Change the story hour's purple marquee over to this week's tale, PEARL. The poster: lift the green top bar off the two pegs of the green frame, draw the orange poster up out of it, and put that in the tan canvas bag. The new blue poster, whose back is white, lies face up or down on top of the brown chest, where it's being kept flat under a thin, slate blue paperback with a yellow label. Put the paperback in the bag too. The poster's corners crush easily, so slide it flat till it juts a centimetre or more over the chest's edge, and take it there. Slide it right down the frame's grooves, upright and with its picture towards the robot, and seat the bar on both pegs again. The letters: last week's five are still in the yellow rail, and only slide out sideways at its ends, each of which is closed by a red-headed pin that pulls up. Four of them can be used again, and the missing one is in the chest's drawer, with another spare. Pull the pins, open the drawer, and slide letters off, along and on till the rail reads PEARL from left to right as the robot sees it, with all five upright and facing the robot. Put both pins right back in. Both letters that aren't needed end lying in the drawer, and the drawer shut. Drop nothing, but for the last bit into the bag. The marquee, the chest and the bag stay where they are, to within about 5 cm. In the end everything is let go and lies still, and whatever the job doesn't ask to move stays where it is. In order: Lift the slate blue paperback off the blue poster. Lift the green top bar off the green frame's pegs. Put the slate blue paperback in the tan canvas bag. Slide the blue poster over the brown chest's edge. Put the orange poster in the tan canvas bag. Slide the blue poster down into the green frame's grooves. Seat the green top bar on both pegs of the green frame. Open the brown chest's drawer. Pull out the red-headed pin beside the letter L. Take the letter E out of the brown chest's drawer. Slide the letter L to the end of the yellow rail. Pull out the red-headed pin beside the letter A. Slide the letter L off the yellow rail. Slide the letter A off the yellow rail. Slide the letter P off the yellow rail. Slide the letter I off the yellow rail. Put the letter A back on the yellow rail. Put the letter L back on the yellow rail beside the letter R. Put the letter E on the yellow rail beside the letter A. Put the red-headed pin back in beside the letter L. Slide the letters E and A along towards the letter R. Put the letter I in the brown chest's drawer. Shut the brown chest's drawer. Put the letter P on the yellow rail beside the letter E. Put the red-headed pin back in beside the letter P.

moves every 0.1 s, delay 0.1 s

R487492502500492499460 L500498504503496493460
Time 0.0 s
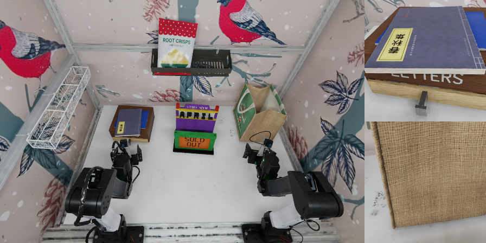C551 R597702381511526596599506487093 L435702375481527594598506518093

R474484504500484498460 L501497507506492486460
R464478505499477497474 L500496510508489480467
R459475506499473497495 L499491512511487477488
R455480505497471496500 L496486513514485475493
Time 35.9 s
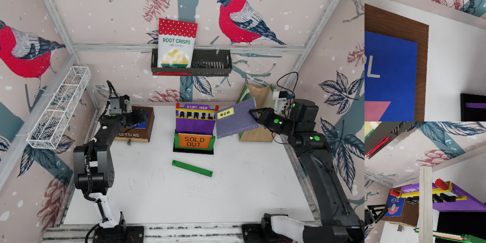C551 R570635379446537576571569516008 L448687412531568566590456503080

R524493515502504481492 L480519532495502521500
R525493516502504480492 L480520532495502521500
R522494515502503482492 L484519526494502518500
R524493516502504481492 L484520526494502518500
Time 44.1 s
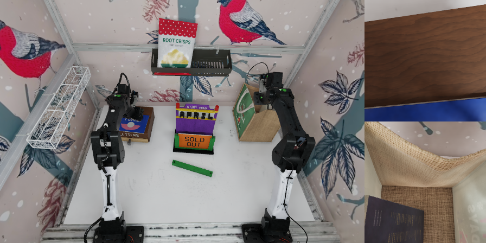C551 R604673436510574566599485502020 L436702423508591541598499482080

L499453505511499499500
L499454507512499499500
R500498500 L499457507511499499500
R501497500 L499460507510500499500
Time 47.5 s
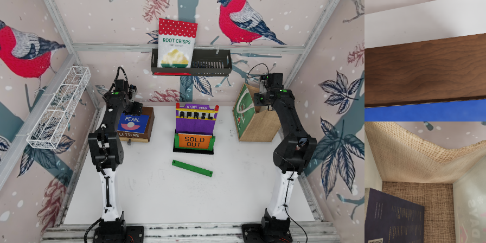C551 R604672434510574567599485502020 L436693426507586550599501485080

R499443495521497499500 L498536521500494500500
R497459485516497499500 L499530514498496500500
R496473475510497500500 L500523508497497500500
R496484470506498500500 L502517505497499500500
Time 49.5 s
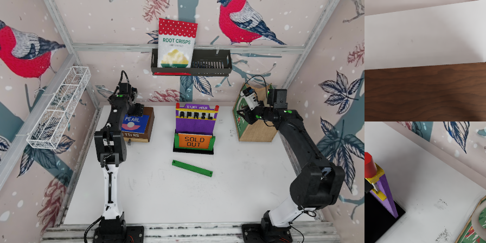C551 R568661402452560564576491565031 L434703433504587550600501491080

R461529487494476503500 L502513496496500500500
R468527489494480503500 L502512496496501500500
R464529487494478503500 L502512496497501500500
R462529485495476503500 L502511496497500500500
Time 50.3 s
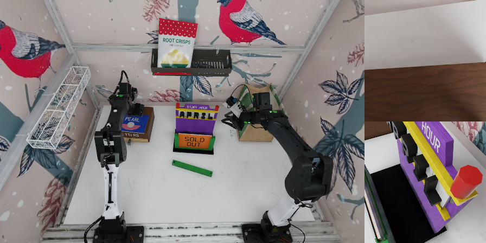C551 R550670396431560541547493588031 L434703433504587550600501491080

R458529484495474504500 L502511496497501499500
R465522485496478504500 L502511496497501499500
R471517487497481504500 L502511496497500500500
R476513488497484504500 L501511496497500500500
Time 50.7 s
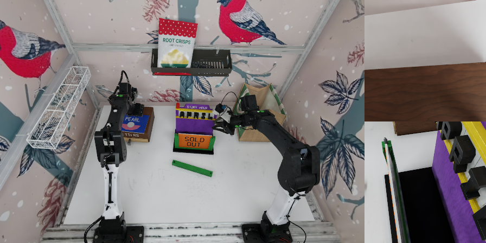C551 R539678392423560524527496596031 L434703433504587550600501491080

R479513490496486504500 L501511496497500500500
R482513490495488503500 L501511496497500500500
R484512491495489503500 L502511496497500500500
R486511492495490503500 L502511496497500500500
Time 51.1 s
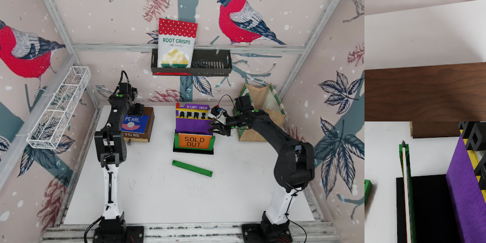C551 R535681391421559516516495599031 L434703433504587550600501491080

R487511492495491503500 L502511496497500500500
R487512492494492503500 L502511496497500500500
R489511492494493503500 L502511496497500500500
R491509493494494503500 L502511496497500499500
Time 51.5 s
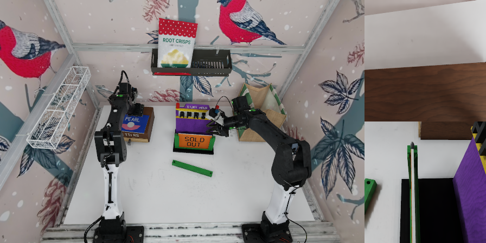C551 R532682390420558512510494599031 L434703433504587550600501491080

R493507494494496502500 L502511496497501499500
R494506494494496502500 L502510496497500499500
R495507494494497502500 L501510496
R495507494494497502500 L501510496
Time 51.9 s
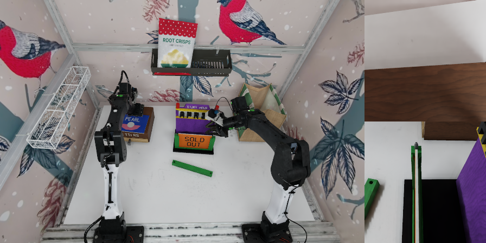C551 R532683389419558510509495599031 L434703433504587550600501491080

R495507495494497502500 L501510496
R496506495495497502500 L501510496
R496506496495498502500 L501510496
R496505496496498502500 L501510496
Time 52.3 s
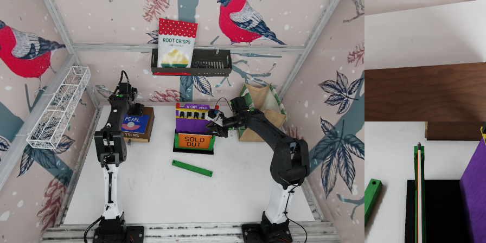C551 R531683388419558508508497600031 L434703433504587550600501491080

R497504497496498501500 L501510496
R498502498 L501510496
L501510496
L501510496
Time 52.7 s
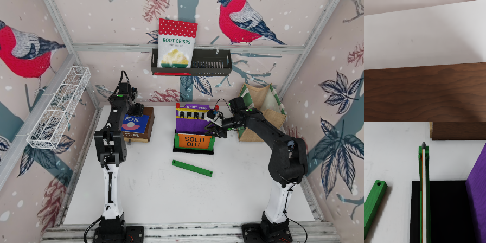C551 R530685388418557505506500600031 L434703433504587550600501491080

L501510496
L501510496
L501510496
L501510496
R500508500 L501505492497500500500
R501517499 L500499488496500500500
R501523498 L500500486496501500500
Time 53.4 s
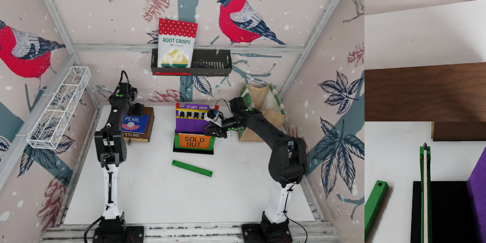C551 R530685388418557504506500600031 L434703433504587550600501491080

R501526497 L501500484495501500500
R501525500 L501500484496502500500
R501524501 L501501482496502500500
R501519501 L501502480495503500500
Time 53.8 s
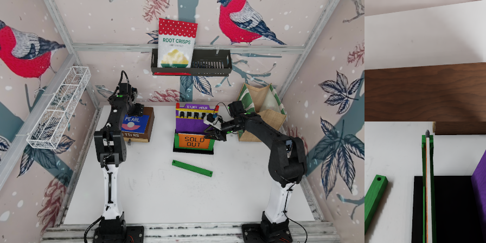C551 R530690387418557504505501600031 L434703433504586551600501491080

R501513501 L501503477494504500500
R501508501 L502504475493505500500
R501506500 L502506473493506500500
R501506499 L502506472492506500500
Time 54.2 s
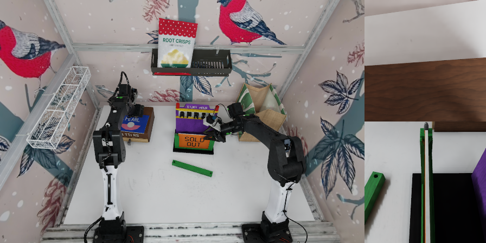C551 R530693387418557504505500600031 L435703432505585552599501490080

R501506499 L501507472492507501500
R501506499 L501508471491507501500
R501504499 L501509470491507501500
R501503500 L500510471490506501500
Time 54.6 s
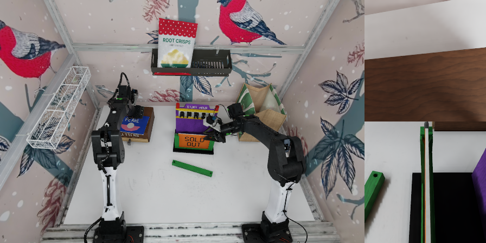C551 R530694387418557504505500600031 L436703430506585553599501486080

L499510473490505501500
L498511475490504501500
R501500500 L498513475489503501500
L498513475489503501500
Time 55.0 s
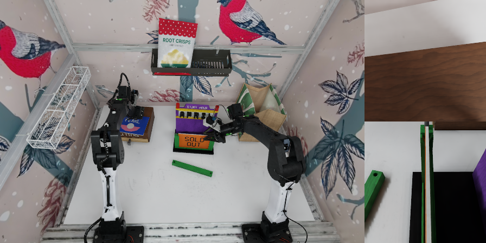C551 R530694387418557504505500600031 L436703429507585553599501484080

L498512475489503501500
L498512475489503501500
L498512475489503501500
L498512475489503501500
L498512475489502501500
L498512475489502500500
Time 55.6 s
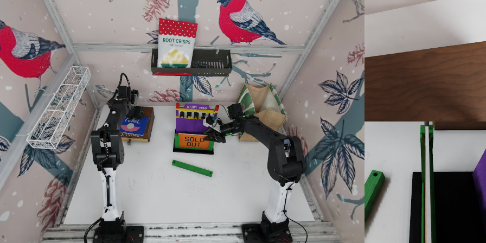C551 R530694387418557504505500600031 L436703429507585553599502483080

L498512475489502500500
L498512475489502500500
L498512475489502501500
L498512475489502501500
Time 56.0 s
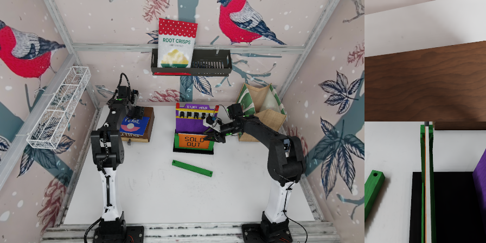C551 R530694387418557504505500600031 L436703429508585553599501483080

L498512475489502501500
L498512475489501501500
R500500500 L500500500500500500500
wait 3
R500500500500500500468 L499498497
R500500499500500500468 L499497495501500500500
R500500500500500500486 L499498494
L498498491
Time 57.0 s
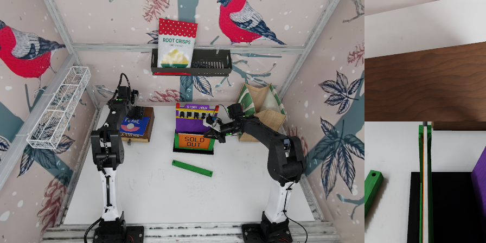C551 R530694388418557505506500600004 L436703430508584554599501483080

L498499489
L497500487
R500486499 L497500485497500500500
R500473499 L496501483496500500500
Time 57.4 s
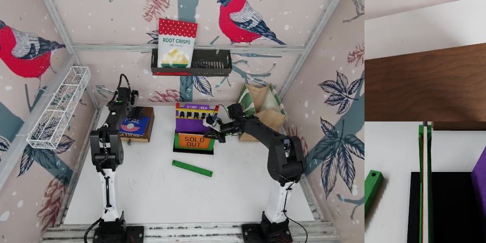C551 R530694387418557505506500600004 L436703430508582556598502483080

R500463499 L496502482495500500500
R500455499 L496502481495500500500
R499453498 L496503480495500501500
R499452498502500502496 L496503479494500501500
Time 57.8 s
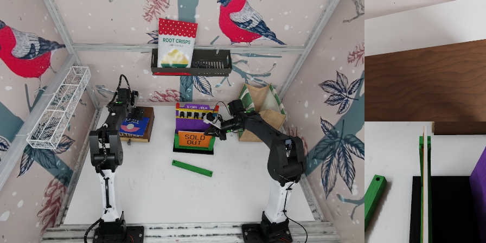C551 R530688388419558503505501600004 L437703429509582557598502483080

R499456498501500501496 L497503481494500501500
R499460499500500500496 L496503483494500500500
R499456497503500501496 L496503484494500500500
R499459494506500501496 L496504484494500500500
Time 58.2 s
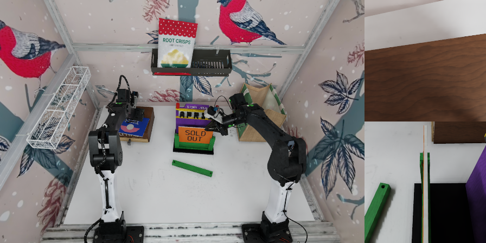C551 R530679388419558503505502600004 L437703428509582557598502483080

R499463492507500501496 L497504484494500501500
R499461492509500501496 L497504484494500501500
R499463492508500501496 L497504485495500501500
R499463492509500501496 L497504488495500500500
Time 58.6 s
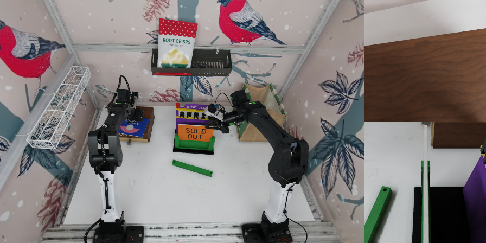C551 R530674387419559504505500600004 L437703426509582556598501482080

R499466492508500501496 L498504492496500500500
R499466491508500501496 L497504494497499500500
R499467491508500501496 L497504495497499500500
R499467491508500502496 L497504495497499500500
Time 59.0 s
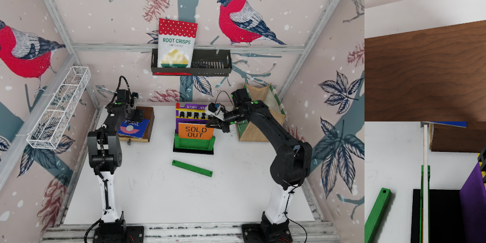C551 R530671386420559507505496600004 L437703425509583555598501481080

R499470492508500502496 L497504495497499500500
R499474493506500502496 L497504495497499500500
R498479494505500502496 L497504495497499500500
R498481496504500502496 L497504495497499500500
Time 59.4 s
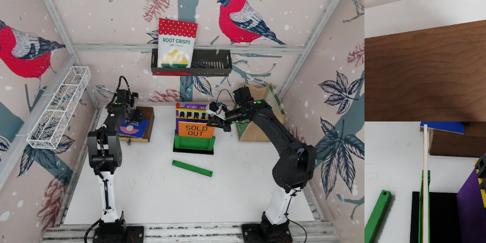C551 R531667385419559509505492600004 L437703425509583555598501481080

R498481497504500502496 L497504495497499500500
R498481497504500502496 L497504495497499500500
R498481497504500502496 L497504495497499500500
R498481497504500502496 L497504495497499500500
R498481497504500502496 L497504495497499500500
R498482497504500502496 L497505495497499500500
R498484498504500502496 L497505495497499500500
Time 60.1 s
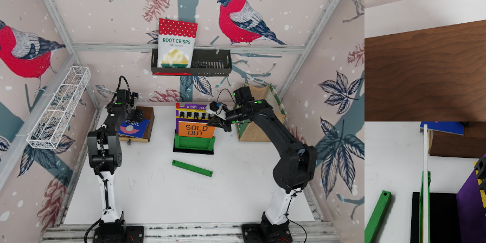C551 R531665384419558509505492600004 L437703425509583555598501481080

R498489500503499501496 L497504495497499500500
R498494502 L497504495497499500500
R499499503 L497504495497499500500
R499504502 L497505495497499500500
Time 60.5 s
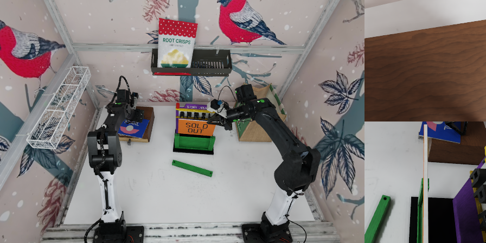C551 R530661384419557511505489599004 L437703425509583555598501481080

R499505501 L498504495497499500500
R499505501 L498504495497499500500
R499505501 L497504495497499500500
R499505501 L497504495497499500500
R499505501 L497505495497499500500
R499505501 L497504495497499500500
R499505501 L497504495497499500500
R499504501 L498505495497499500500
R500502501 L497504495497499500500
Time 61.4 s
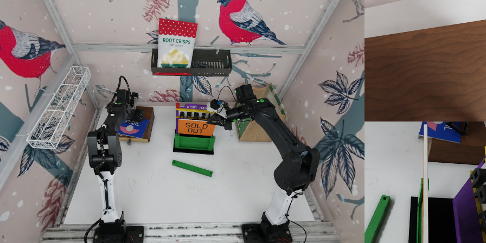C551 R530661384419557510505489599004 L437703425509583555598501481080

L497504495497499500500
L497504495497499500500
L497504495497499500500
L497504495497499500500
R499496487 L499507498496499500500
R498493474 L501510502495499500500
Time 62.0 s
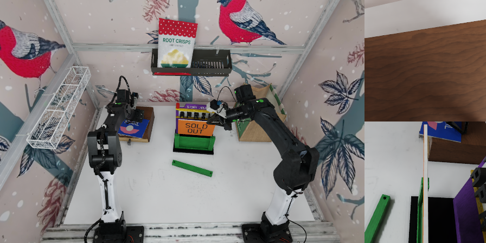C551 R530662384419557510505489599004 L437703425509583555598501481080

R509483470499504501496 L503507504495499500500
R520467472501509502496 L504504509497498500500
R523462483503510503496 L503503509
R529463491502512503496 L502497509
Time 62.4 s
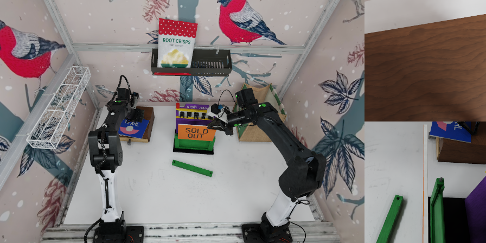C551 R531659376418557510505490599004 L437703424509586551598501480080

R533469500500513503496 L502491509
R536470503499515504496 L503486509502498499500
R529470502500512504496 L503485511504498499500
R536459500502514505496 L501464511507498499500
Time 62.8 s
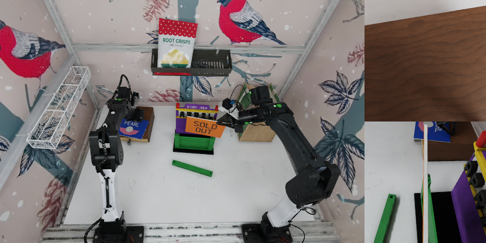C551 R540652377419555520517491598004 L437703423508588546598501481080

R544450500503517506496 L499443511511498499500
R550451501503519506496 L499444514512498499500
R548455501503519505496 L500449521516498499500
R541462499501516505496 L501453527518498499500
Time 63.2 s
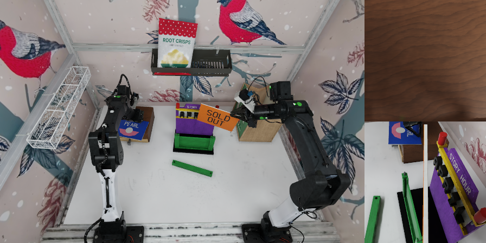C551 R554641381421551534534489593004 L437701417509592538598499481080

R539470503500516505496 L501454530520498499500
R541475506499516505496 L501453533521498499500
R543479509499517505496 L501452534522498499500
R530484506499512504496 L501453534521498499500
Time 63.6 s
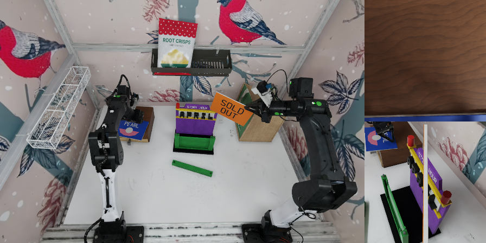C551 R567634383425547547549490587004 L437700416509593537598498481080

R530487508500512505496 L500459530519498499500
R533488511500513505496 L500468524516499499500
R541487516501516505496 L500479518512500500500
R535488515502514503496 L501490513508500500500
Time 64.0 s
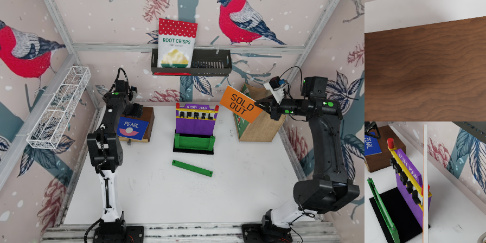C551 R576630386430545555559493580004 L437691422508587548598501483080

R534491516502514503496 L501499509504500500500
R536494517501515503496 L500504505
R544497521501518504496 L500506502
R538499518501515503496 L500507500
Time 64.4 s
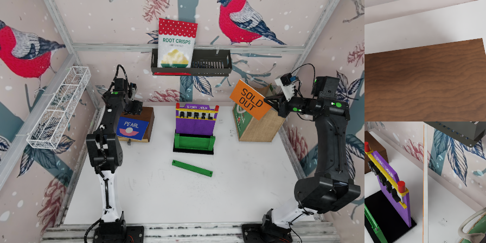C551 R586629390436542564569496572004 L437688425507584554599502483080

R538500520501515503496 L501508499
R541501521501516503496 L500508498
R548502524501519503496 L500508498
R551501528502520502496 L500508498
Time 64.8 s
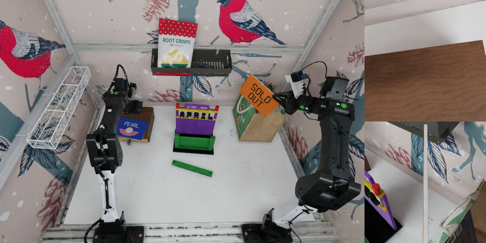C551 R596629395442539571577499564004 L437688425507584554599502483080

R550498532503519502496 L500506499
R545496531503518501496 L500505499
R539494537504515500496 L500504500
R531491538504513499496 L500504500
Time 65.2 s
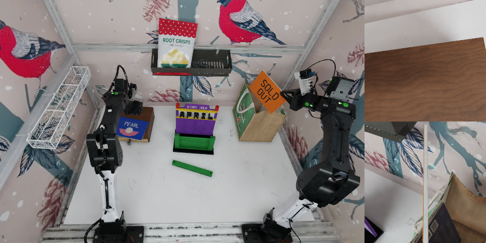C551 R607632404450538578585503553004 L437689425507584553599502483080

R525489536505511499496 L500504500
R520492531503509499496 L500504500
R516493526502508498496 L500504500
R512493523502506498496 L500504500
